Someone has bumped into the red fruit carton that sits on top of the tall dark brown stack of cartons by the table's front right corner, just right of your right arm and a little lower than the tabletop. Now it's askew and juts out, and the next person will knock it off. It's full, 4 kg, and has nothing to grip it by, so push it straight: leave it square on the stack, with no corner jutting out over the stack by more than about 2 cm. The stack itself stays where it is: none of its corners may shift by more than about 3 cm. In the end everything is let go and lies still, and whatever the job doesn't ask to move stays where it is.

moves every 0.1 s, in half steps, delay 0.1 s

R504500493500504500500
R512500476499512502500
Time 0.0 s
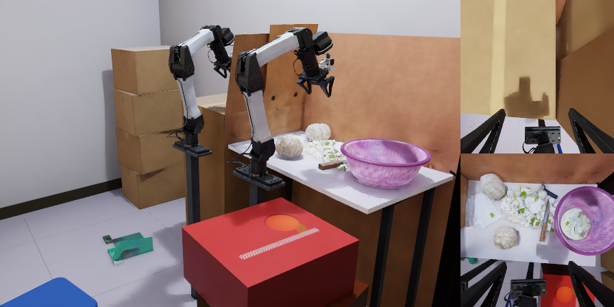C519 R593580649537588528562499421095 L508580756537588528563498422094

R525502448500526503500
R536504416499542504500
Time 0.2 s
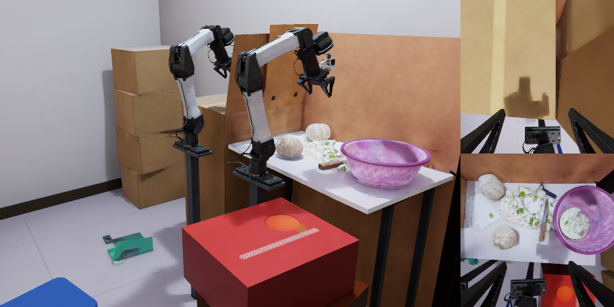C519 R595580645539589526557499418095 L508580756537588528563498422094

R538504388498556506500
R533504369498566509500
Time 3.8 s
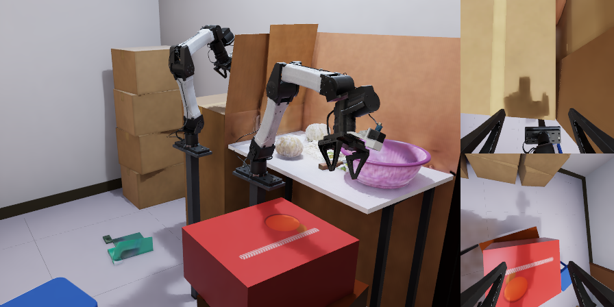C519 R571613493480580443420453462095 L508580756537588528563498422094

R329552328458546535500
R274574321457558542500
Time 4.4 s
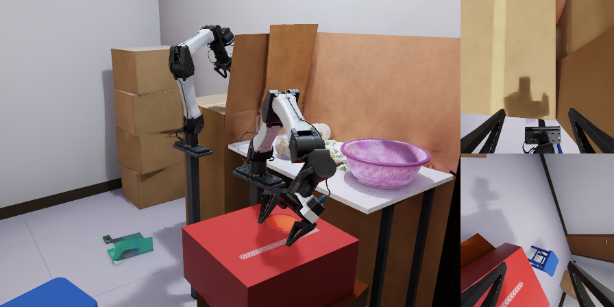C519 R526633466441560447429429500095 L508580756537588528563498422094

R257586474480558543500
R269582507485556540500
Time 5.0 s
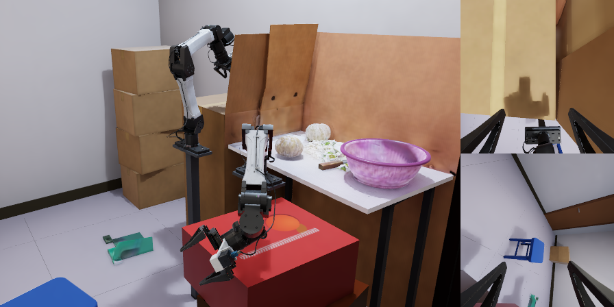C519 R478655469413541473453416525095 L508580756537588528563498422094

R495482491488506511500
R500486490491502508500
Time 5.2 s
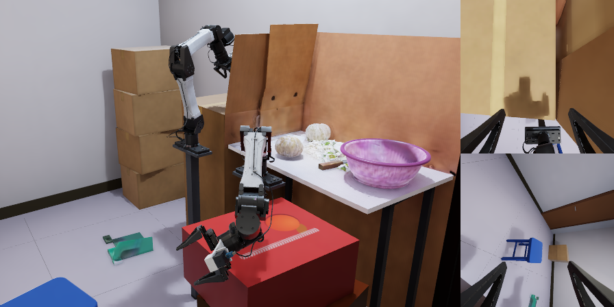C519 R478654469412539473455415527095 L508580756537588528563498422094

R504490493492502506500
R504494493495502506500
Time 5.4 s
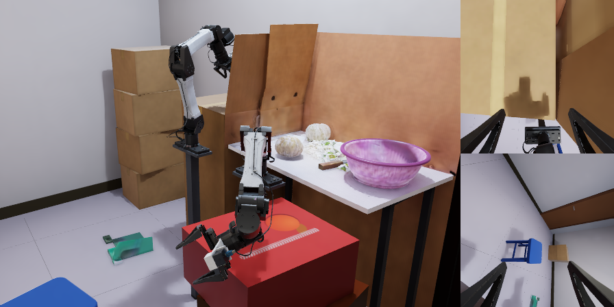C519 R478653468411538473455415528095 L508580756537588528563498422094

R505496494496502505500
R504500495
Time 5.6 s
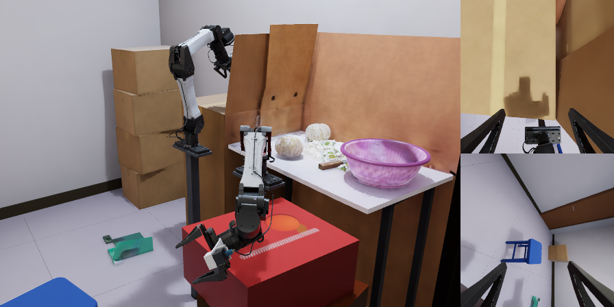C519 R477652468411536474457415530095 L508580756537588528563498422094

R504502498
R504502498
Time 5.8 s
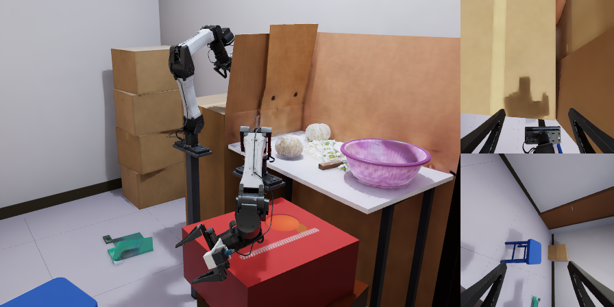C519 R477653468410536474457415530095 L508580756537588528563498422094

R504502498
R503502500
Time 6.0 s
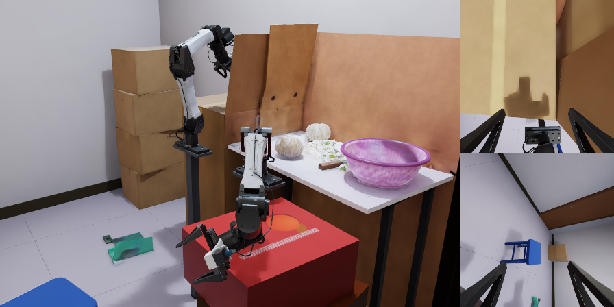C519 R478652468410535474458415531095 L508580756537588528563498422094

hold
hold
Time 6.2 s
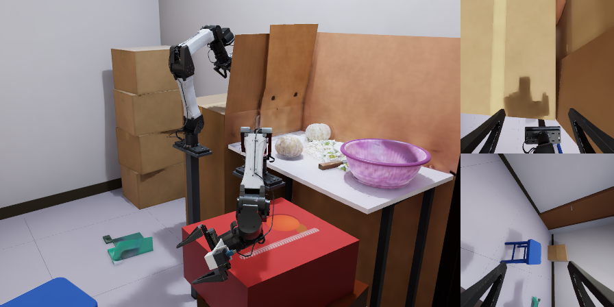C519 R478653468410535474457415531095 L508580756537588528563498422094

hold
R501532498
R504562498
R504570498
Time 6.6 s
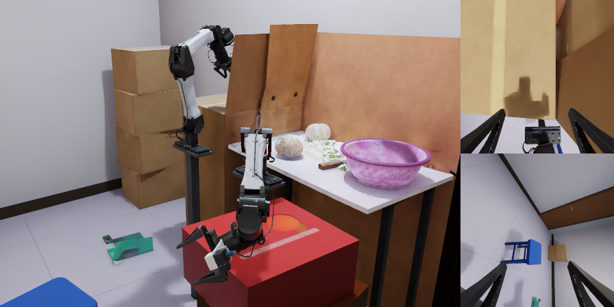C519 R478656467410535473458415531095 L508580756537588528563498422094

R507578501
R506570499497498500500
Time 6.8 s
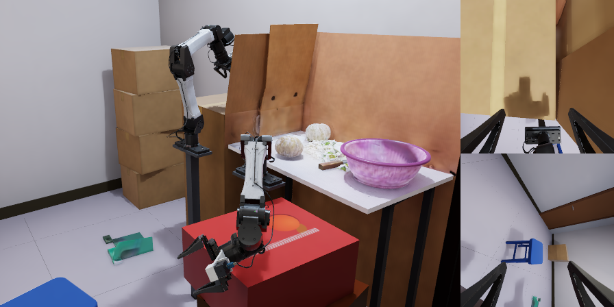C519 R478664468410536475457414527095 L508580756537588528563498422094

R508560496492498501500
R508558499492498501500
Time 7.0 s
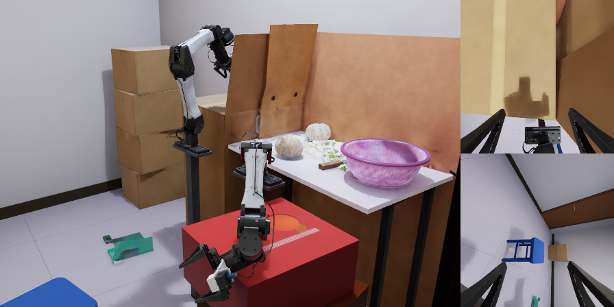C519 R479670468410536474457414528095 L508580756537588528563498422094

R525540508496498499500
R538526513501496498500
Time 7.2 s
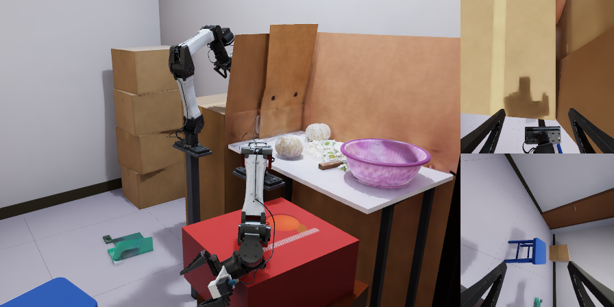C519 R480674469411536473457414529095 L508580756537588528563498422094

R554520516507492498500
R574532517517486496500
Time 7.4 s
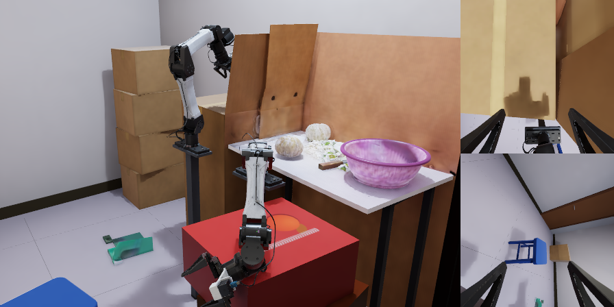C519 R480674469410534473459415532095 L508580756537588528563498422094

R597546520529478493500
R615564524539474491500
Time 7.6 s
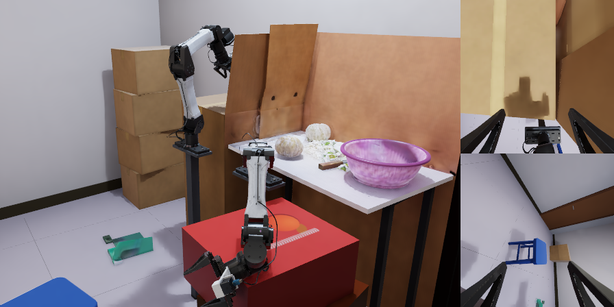C519 R481673469410533472459415532095 L508580756537588528563498422094

R615566524539474491500
R619568525539472491500
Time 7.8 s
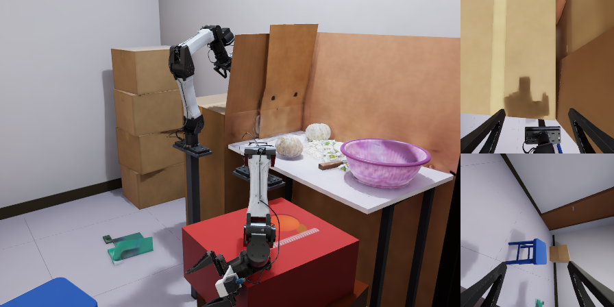C519 R484672469410532472460414531095 L508580756537588528563498422094

R622574528537470489500
R633574527537468489500
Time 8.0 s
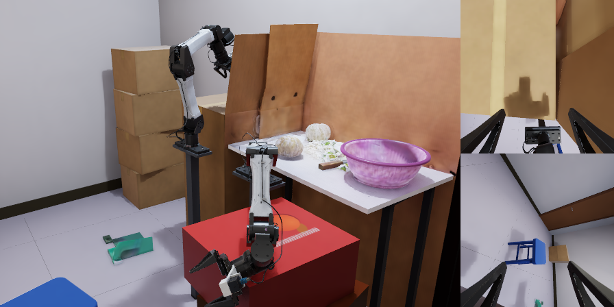C519 R486672469410532471460414531095 L508580756537588528563498422094

R628574527539468491500
R631576530542466490500
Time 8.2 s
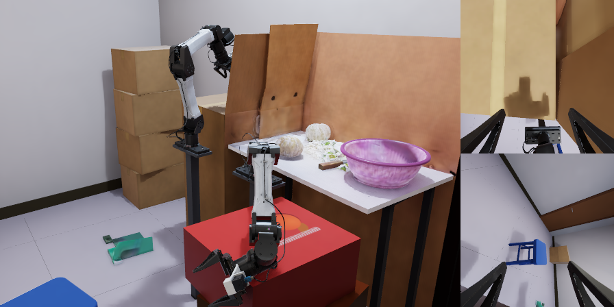C519 R489672469410531469459414531095 L508580756537588528563498422094

R631576530542466490500
R617576531542468490500
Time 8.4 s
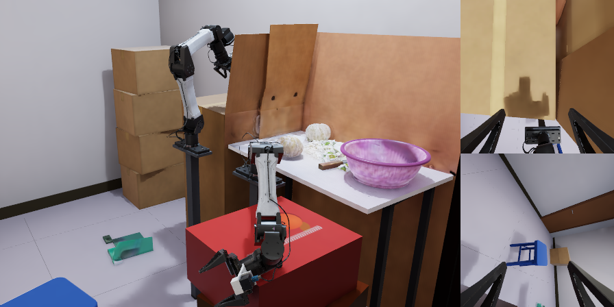C519 R493672469411531467458415531095 L508580756537588528563498422094

R620576534543468492500
R623576536543468492500
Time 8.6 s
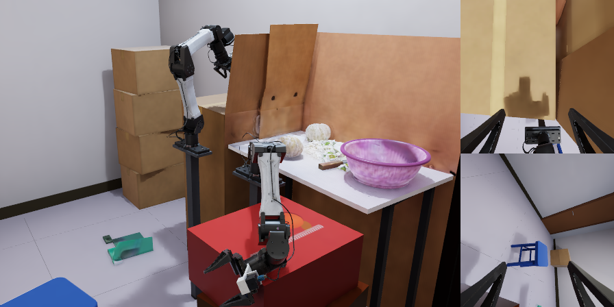C519 R495672469412531465458415530095 L508580756537588528563498422094

R613576539545468493500
R619576541544468494500
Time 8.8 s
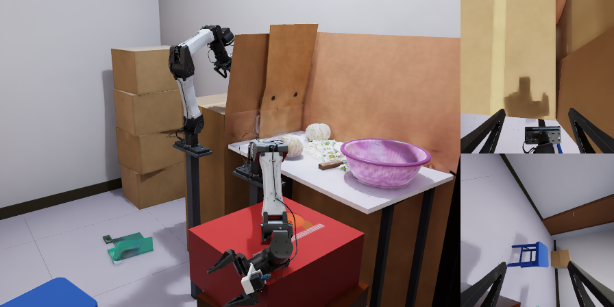C519 R498672469413532463457415530095 L508580756537588528563498422094

R608576539544470494500
R596576540544472494500
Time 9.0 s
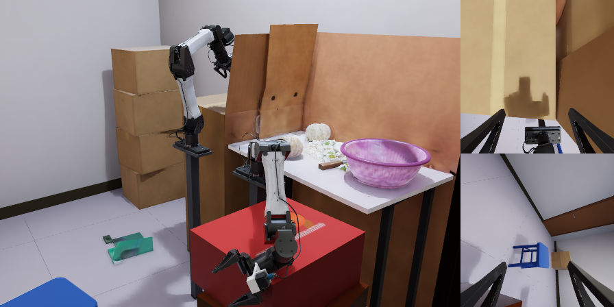C519 R501671469413531461456415529095 L508580756537588528563498422094

R560566528538480495500
R529556519531486494500
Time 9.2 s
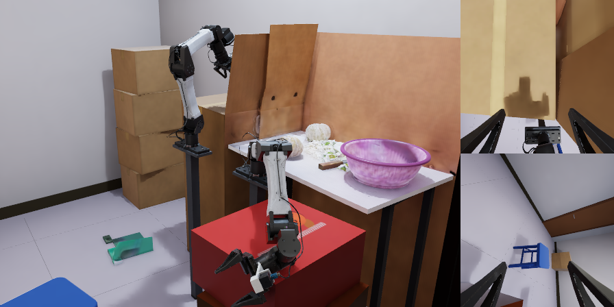C519 R502671469413531461456415529095 L508580756537588528563498422094

R510548510525490495500
R486536501519494495500
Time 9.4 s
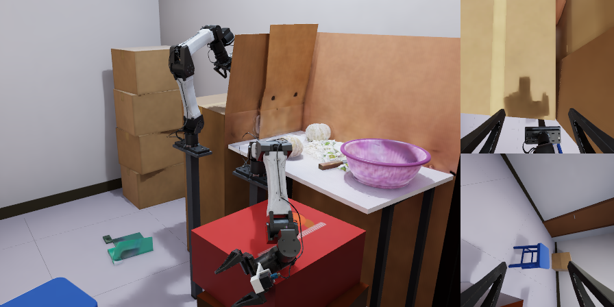C519 R502672468414532461455415528095 L508580756537588528563498422094

R461522497511500496500
R447512492505504497500
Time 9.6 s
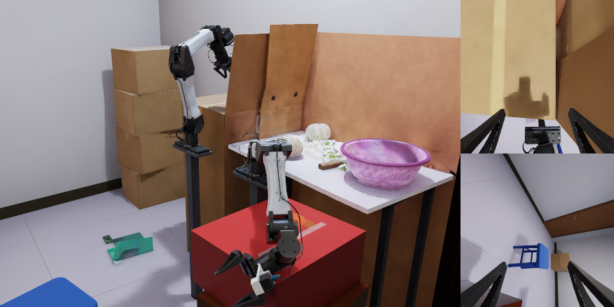C519 R501672467414533460455414526095 L508580756537588528563498422094

R451472493504504495500
R461430494505504497500
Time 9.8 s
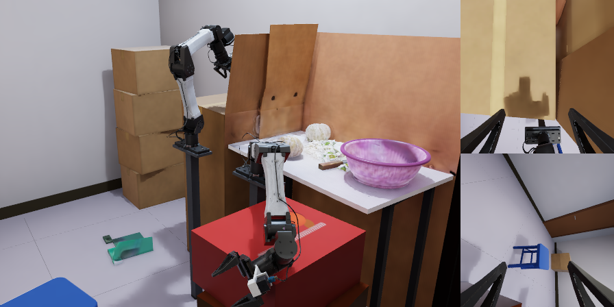C519 R497672467413533462456414527095 L508580756537588528563498422094

R481390492505500497500
R491346482
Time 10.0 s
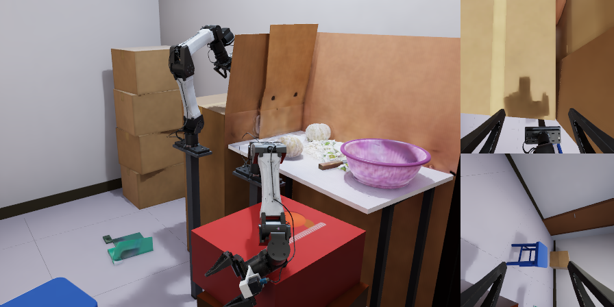C519 R495672468413535466456413523095 L508580756537588528563498422094

R495352478493496496500
R494346485491498495500
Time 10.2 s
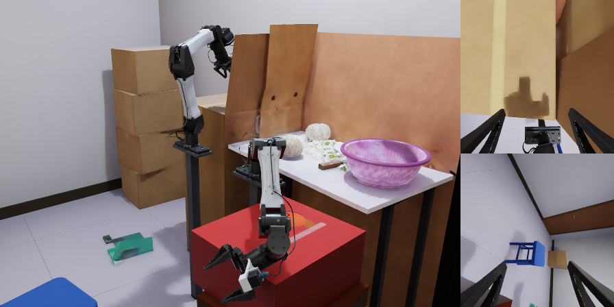C519 R495661466413534465456413524095 L508580756537588528563498422094

R493358496497498495500
R493398502
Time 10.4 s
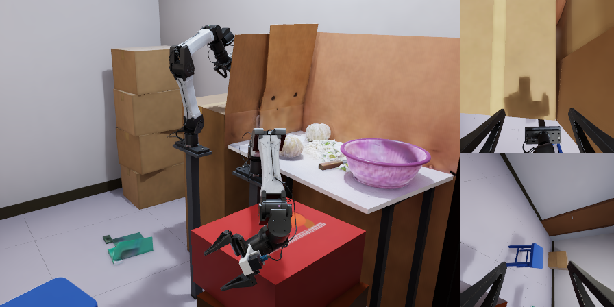C519 R495653466413534464456414525095 L508580756537588528563498422094

R493422502
R493446499
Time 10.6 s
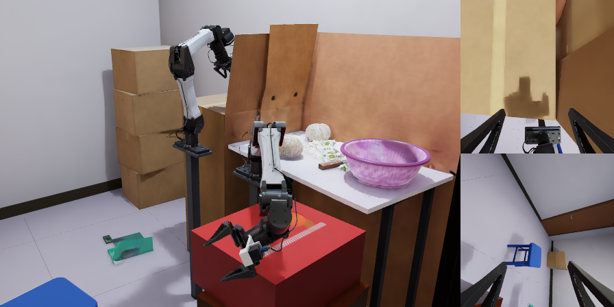C519 R495648466413534464456414525095 L508580756537588528563498422094

R492462501
R493462499495498496500
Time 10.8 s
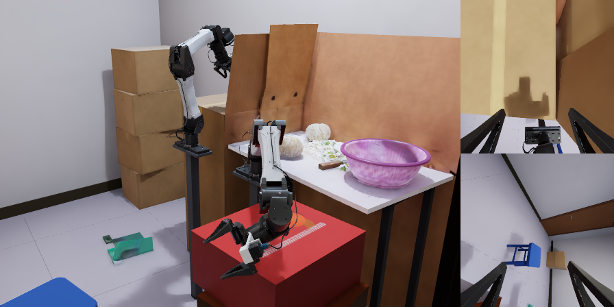C519 R495648466413535465456413523095 L508580756537588528563498422094

R491460498495498496500
R493460499494498498500
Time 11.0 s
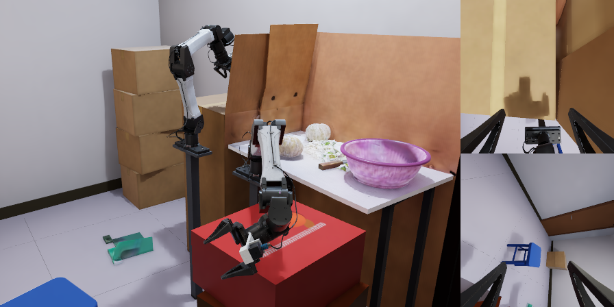C519 R495647466414535464455414523095 L508580756537588528563498422094

R494468501
R497488503
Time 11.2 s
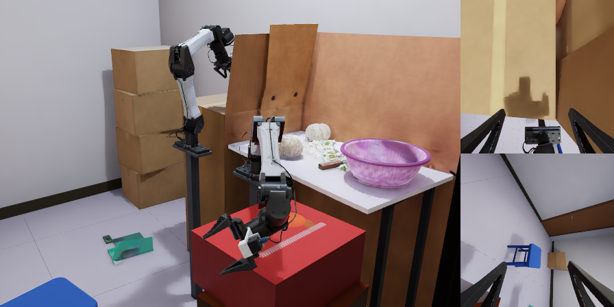C519 R494642466414535463455415526095 L508580756537588528563498422094

R500510503
R502520504
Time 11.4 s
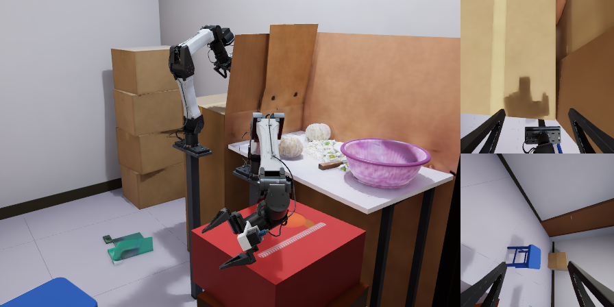C519 R494641466414535463454415526095 L508580756537588528563498422094

R502516501
R501510498
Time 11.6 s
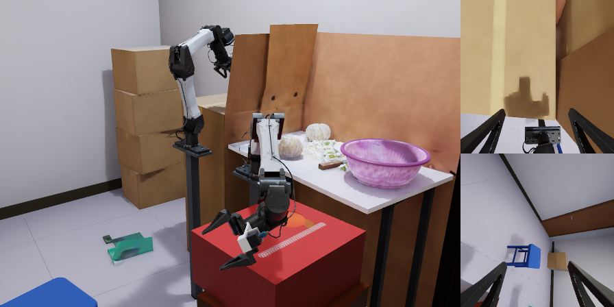C519 R494642466414535463454415525095 L508580756537588528563498422094

R501508498
R501508498
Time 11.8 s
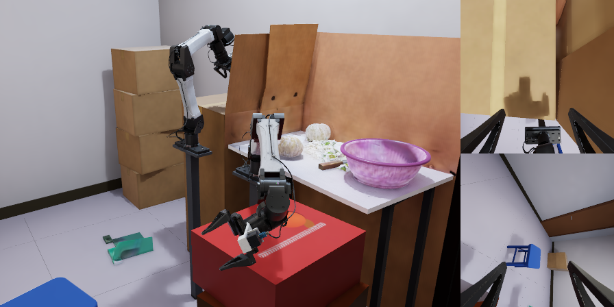C519 R494642466414535463454415525095 L508580756537588528563498422094

R501510498
R500510500
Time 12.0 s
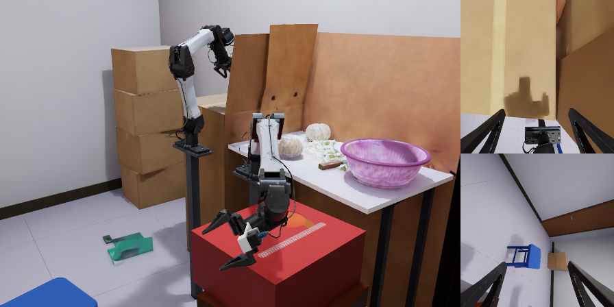C519 R494642466414535462454415525095 L508580756537588528563498422094

R500510500
R500510500
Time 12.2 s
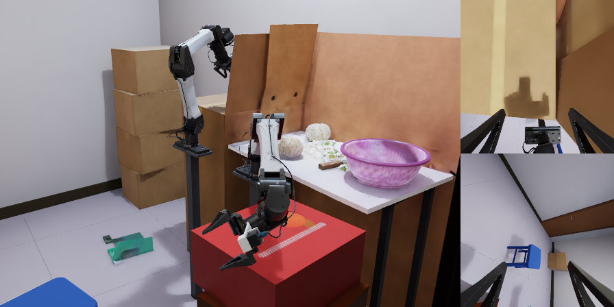C519 R494642466414535462454415526095 L508580756537588528563498422094

R502510501
R500510500
R500510500
R500508500
hold
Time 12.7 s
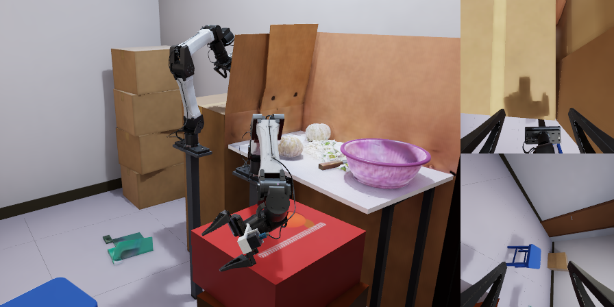C519 R494643466414535463454415525095 L508580756537588528563498422094

hold
R501496498
